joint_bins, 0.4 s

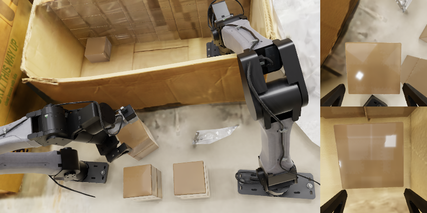R joints 19 110 78 -40 7 17, 404 -188 67, 32 -1 -95, 1 -100 1, 91. L joints -68 57 47 -61 -4 -13, 92 124 136, 19 -27 -94, -81 -58 0, 92. Camera -115 -204 853, 38 27 -88, 10 -96 -25

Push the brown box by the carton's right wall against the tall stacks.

128 128 129 127 128 128 255 128 128 128 128 128 128 254
